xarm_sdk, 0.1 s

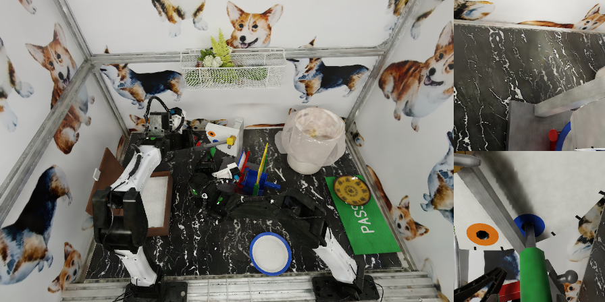R 399 126 218, 100 -8 -5, -6 -14 -99, 35. L 482 182 235, 62 -55 -56, -29 -82 49, 39. Camera -128 69 894, 63 -1 -77, -3 -100 -1
right.set_servo_cartesian([398.6, 125.9, 217.5, -92.6, -8.0, -94.5])
right.set_gripper_position(320)
left.set_servo_cartesian([482.3, 182.2, 235.3, 138.5, -41.9, 11.3])
left.set_gripper_position(358)

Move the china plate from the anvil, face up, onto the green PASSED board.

right.set_servo_cartesian([358.4, 136.6, 225.3, -93.1, -9.2, -93.0])
right.set_gripper_position(326)
left.set_servo_cartesian([464.3, 198.2, 242.7, 139.3, -40.8, 10.7])
left.set_gripper_position(370)
